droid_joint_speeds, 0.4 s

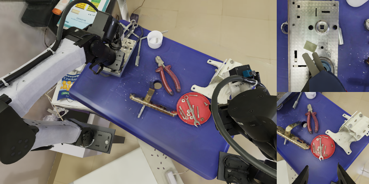R joints 62 61 65 -64 19 36, 162 -114 221, 50 27 -82, 39 -92 -6, 46. L joints -15 83 59 -49 -2 -6, 298 239 99, 29 -3 -96, -14 -99 -1, 27. Camera 33 35 664, 27 16 -95, 20 -97 -10

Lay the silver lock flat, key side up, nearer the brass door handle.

[0.00, 0.00, 0.00, 0.00, 0.00, 0.00, 0.50, 0.00, 0.01, 0.00, 0.00, 0.00, 0.00, 1.00]
